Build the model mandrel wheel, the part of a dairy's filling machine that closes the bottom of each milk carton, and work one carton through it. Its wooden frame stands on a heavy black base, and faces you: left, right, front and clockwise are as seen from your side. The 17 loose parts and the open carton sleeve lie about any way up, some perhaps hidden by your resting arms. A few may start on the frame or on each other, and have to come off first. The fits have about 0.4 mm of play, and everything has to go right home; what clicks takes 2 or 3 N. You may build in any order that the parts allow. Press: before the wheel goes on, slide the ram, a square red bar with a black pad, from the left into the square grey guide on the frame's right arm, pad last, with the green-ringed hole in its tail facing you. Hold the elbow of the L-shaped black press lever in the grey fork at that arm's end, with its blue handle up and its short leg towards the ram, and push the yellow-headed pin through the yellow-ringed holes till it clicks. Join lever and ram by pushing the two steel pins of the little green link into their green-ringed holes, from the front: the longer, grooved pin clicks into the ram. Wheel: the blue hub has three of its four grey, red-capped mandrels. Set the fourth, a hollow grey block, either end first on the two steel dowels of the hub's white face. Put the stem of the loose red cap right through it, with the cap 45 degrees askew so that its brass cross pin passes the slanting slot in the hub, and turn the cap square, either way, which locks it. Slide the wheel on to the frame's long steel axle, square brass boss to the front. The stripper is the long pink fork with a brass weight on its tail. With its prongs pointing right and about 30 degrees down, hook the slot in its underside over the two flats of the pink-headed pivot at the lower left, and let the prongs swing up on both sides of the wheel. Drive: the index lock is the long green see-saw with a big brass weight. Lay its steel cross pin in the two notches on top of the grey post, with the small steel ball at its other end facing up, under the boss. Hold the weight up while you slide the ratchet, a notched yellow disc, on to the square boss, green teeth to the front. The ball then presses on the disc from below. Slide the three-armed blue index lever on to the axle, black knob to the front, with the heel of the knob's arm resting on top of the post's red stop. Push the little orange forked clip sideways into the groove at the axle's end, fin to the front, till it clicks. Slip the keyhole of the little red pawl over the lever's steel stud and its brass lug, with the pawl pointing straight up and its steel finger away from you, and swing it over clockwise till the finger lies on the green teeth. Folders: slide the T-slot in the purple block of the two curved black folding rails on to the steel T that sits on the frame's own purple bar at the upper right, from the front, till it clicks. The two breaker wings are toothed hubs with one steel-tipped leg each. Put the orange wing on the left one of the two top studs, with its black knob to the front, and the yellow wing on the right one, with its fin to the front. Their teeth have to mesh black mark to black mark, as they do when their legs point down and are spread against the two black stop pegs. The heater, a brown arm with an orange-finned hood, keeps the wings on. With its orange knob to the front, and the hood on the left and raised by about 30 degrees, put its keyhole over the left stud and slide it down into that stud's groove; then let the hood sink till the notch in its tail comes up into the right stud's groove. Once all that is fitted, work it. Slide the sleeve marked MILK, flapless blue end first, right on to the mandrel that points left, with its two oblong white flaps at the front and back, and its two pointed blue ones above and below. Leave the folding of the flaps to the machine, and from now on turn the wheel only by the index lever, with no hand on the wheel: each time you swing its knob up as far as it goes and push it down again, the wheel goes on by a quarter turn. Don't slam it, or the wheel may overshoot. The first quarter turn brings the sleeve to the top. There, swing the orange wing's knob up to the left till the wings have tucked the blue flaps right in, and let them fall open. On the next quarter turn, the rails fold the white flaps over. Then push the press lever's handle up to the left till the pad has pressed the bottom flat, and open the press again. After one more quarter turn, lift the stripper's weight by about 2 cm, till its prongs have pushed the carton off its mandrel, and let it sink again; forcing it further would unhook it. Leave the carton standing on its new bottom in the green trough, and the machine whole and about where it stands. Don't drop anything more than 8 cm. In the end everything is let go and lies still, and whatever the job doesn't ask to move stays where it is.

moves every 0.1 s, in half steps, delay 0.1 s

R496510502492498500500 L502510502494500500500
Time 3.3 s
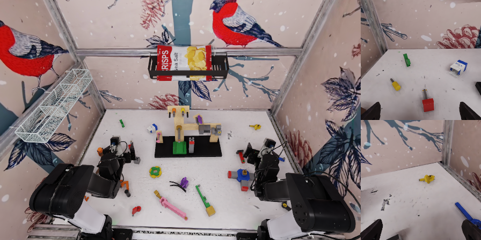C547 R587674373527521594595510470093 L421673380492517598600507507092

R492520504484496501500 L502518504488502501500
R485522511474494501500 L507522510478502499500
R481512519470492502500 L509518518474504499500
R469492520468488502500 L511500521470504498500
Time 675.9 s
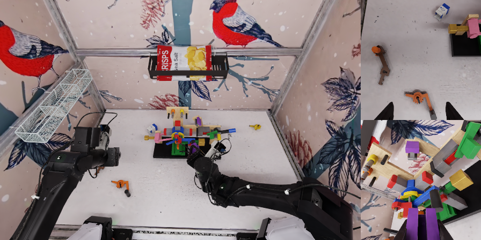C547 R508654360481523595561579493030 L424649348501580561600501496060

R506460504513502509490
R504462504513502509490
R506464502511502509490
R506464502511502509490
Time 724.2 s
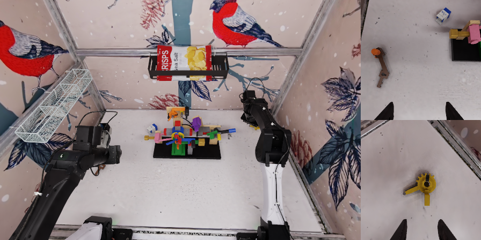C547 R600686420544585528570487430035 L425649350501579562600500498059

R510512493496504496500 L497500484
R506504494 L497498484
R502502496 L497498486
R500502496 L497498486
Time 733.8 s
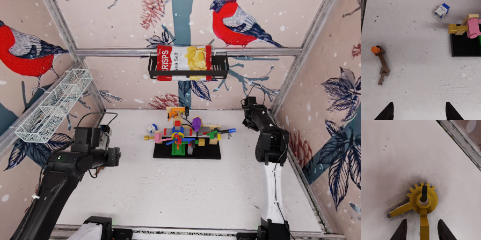C547 R606698422546585526569484429035 L424649348502580561600501496060

hold
hold
hold
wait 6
R500502500500500500465
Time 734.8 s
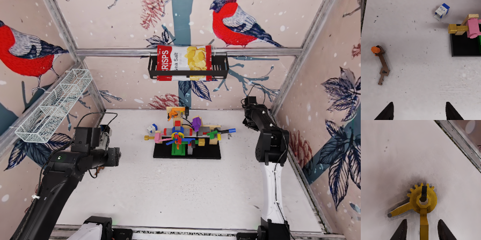C547 R606697422546585526569484429035 L424649348502580561600501496060

R500500500500500500465
R500500500500500500486
R500500500500500500493
R500500500500500500493
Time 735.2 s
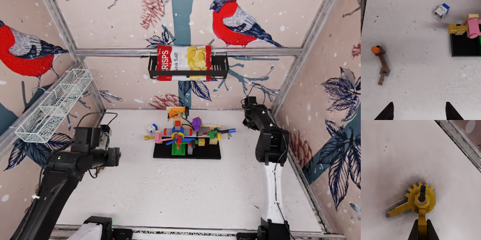C547 R606697422546585526569484429007 L424649348502580561600501496060

R500500500500500500493
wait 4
R500492496498500500493
R500486492494500500493
R490456499496494496493
R480428507500486494493
R459400512503470486493
R438378509503458480493
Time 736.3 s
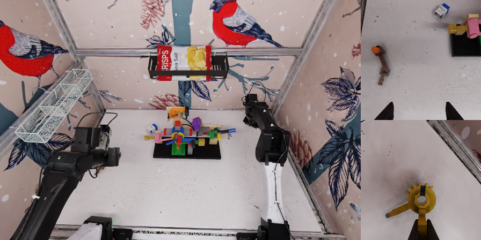C547 R606692422546585527571483431008 L424649348502580561600501496060

R410358503505444474493
R396352499506438468493
R395362484506434464493
R403372477506434462493
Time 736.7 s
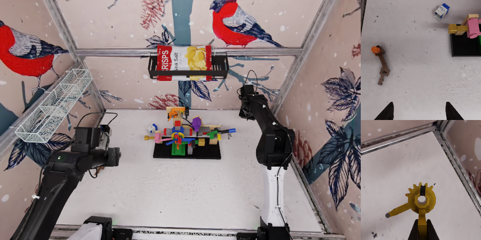C547 R591670421545579542585477452008 L424649348502580561600501496060

R408380463508434458493
R410380459510436455493
R411384445514436453493
R411382439515436451493
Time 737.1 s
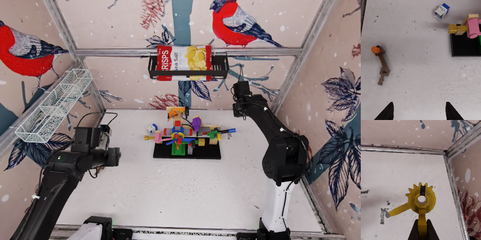C547 R576651411541570559591462482008 L424649348502580561600501496060

R416392422517436447493
R419396416519436445493
R427410402523436441493
R432418395525438439493
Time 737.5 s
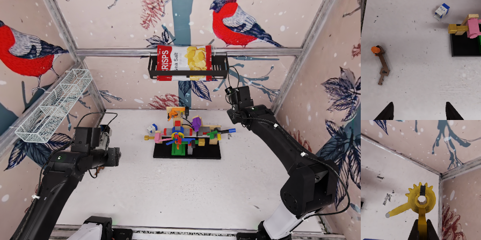C547 R562635394531557576581442510008 L424649348502580561600501496060

R444434385531440434493
R450444380534440432493
R450464386539444434493
R447472399543444436493
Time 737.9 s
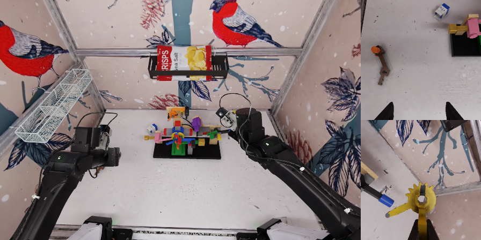C547 R554628371517538591553419524008 L424649348502580561600501496060

R419478446541448448493
R395482488538448456493
R367480527534452466493
R352490544530452470493
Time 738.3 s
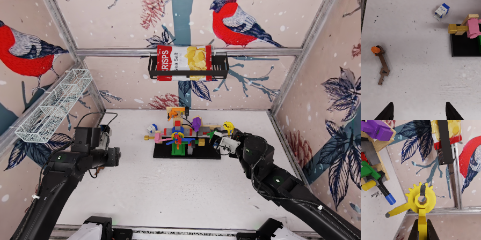C547 R543627359497519598524405519008 L424649348502580561600501496060

R342494540531452474493
R341492532531452478493
R347488516535452484493
R352490510533454486493
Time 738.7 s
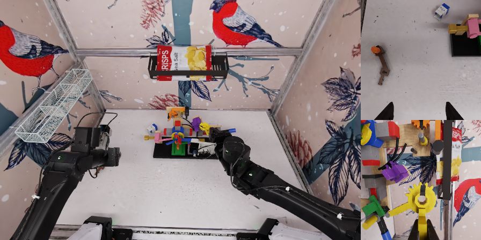C547 R521631365477513596503401514008 L424649348502580561600501496060

R374498513529460488493
R399504519524468491493
R435496527518480497493
R460488530512488501493
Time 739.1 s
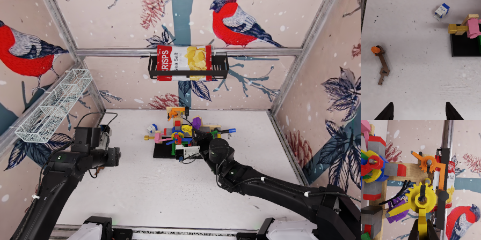C547 R505636367461508592492400505007 L424649348502580561600501496060

R473476523510492505493
R479470519510494507493
R481474513508494506493
R481482511506496506493
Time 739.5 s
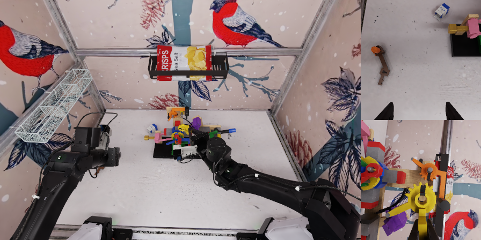C547 R503635369458506591491400502008 L424649348502580561600501496060

R483484513504496504493
R483484513504496506493
R483486513504496504493
R483486513504496504493
R483486513504496504493
R483486513504496504493
R483488513504496504493
R483488513504496506493
R486490509504498504493
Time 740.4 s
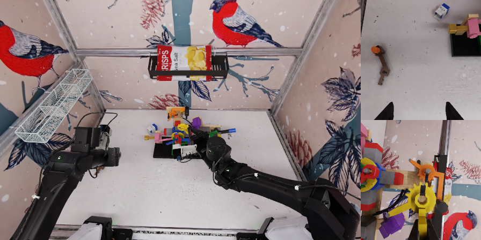C547 R502635369458505590491400502008 L424649348502580561600501496060

R488490507
R490490507
R490490507
R490492507
R490490507
R490492507
R490492507
R490490507
R490492507
R490492507
R490490507
R490492507
R490490507
R490492507
R490492507
R490492507
R490490507
R490490507
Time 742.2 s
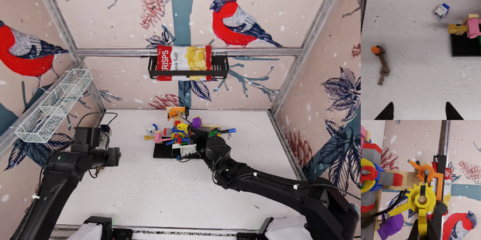C547 R502634370457504590492400501008 L424649348502580561600501496060

R490492505
R492492504
R492494504
R492494504
R492494504
R492494504
R492494504
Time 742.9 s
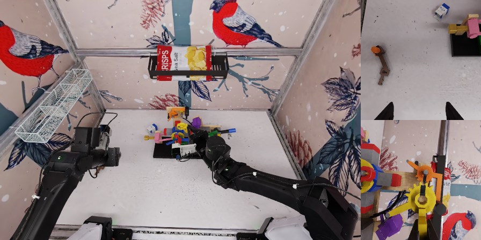C547 R502634370457504590492400500008 L424649348502580561600501496060

R492496502
R496496500
hold
hold
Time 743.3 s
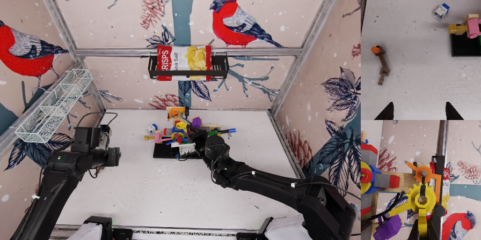C547 R501634370457503590493400500008 L424649348502580561600501496060

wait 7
R498498502500498502493
R498498506
R499498510
R501500516500498500493
R503504516
